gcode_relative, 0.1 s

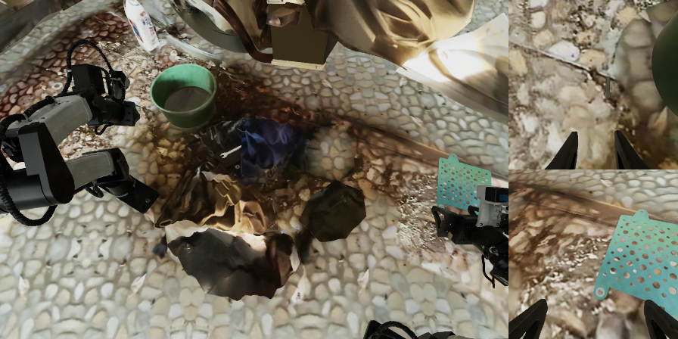R 367 -392 50, 69 47 -55, 52 -85 -8, 93. L 187 525 55, 51 23 -83, 43 -90 1, 34. Camera -86 -83 718, 40 25 -88, 50 -86 -2

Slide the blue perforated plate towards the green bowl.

T1 G91 G1 X5.7 Y-7.0 Z-1.8 A0.1 B-0.3 C0.5 S93.5
T2 G91 G1 X4.5 Y1.2 Z1.0 A0.3 B-0.8 C-1.3 S33.8
